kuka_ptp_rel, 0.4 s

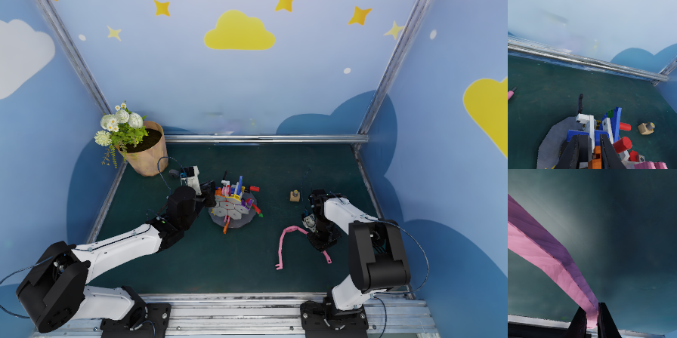R joints 6 91 50 -60 7 -20, 205 -305 43, -17 -14 -98, 44 -90 5, 8. L joints -37 79 40 22 -19 -30, 366 93 213, 91 -29 -28, -17 -91 39, 20. Camera -122 -54 889, 63 0 -77, 0 -100 0

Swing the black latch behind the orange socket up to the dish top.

R: GRIP(0.0)
L: PTP_REL {A1 -1.13, A2 -3.24, A3 -1.81, A4 -1.85, A5 -1.10, A6 -0.55}
L: GRIP(20.0)
